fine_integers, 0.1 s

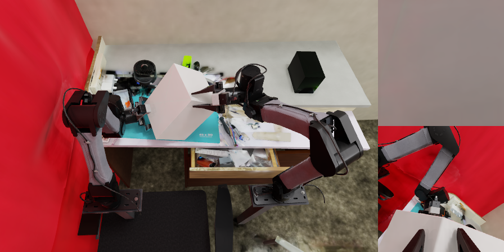R 259 -2 259, -7 100 -5, 76 8 65, 38. L 351 148 58, 27 -96 -13, -91 -20 -37, 92. Camera -191 45 861, 50 -3 -86, -4 -100 1
25945,-209,25869,-7383,-17620,-16285,3833,35078,14819,5773,13317,-14954,15798,9200

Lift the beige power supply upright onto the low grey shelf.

26594,-1020,23161,-9216,-17127,-15299,3720,35723,12004,8017,11691,-15710,16095,9138
